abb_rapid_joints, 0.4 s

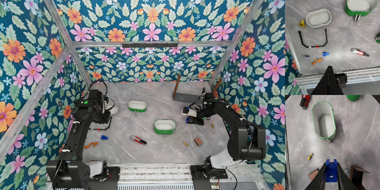R joints -3 88 62 -60 -31 -81, 279 -234 120, 7 50 -86, 98 -19 -3, 24. L joints 0 73 73 -75 3 9, 252 294 205, 25 -5 -97, -17 -99 0, 0. Camera -114 71 888, 63 0 -78, -2 -100 -1
T_ROB_R: MoveAbsJ [-3.5,88.2,62.5,-60.3,-31.3,-80.8], vmax, fine, tool0;
T_ROB_R: g_MoveTo 23.6;
T_ROB_L: MoveAbsJ [-0.3,73.1,72.6,-74.6,2.8,8.6], vmax, fine, tool0;
T_ROB_L: g_MoveTo 0.0;

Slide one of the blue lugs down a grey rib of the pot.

T_ROB_R: MoveAbsJ [6.8,86.1,57.8,-53.7,-29.9,-75.7], vmax, fine, tool0;
T_ROB_R: g_MoveTo 0.0;
